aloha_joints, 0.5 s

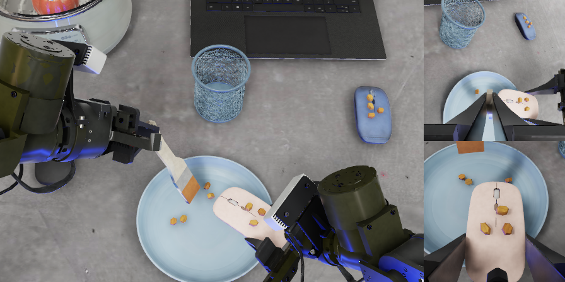R joints 31 74 31 -3 -14 -16, 263 -94 59, 42 55 -72, 79 -61 0, 55. L joints -29 82 67 -29 19 -16, 327 54 198, 41 -62 -67, -47 -77 43, 4. Camera 5 3 727, 51 -4 -86, -1 -100 3
[-0.509, 1.433, 1.175, -0.505, 0.340, -0.273, 0.05, 0.545, 1.299, 0.549, -0.059, -0.247, -0.284, 0.62]

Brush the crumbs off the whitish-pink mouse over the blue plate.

[-0.509, 1.433, 1.175, -0.505, 0.340, -0.273, 0.00, 0.581, 1.316, 0.566, -0.055, -0.278, -0.308, 0.50]
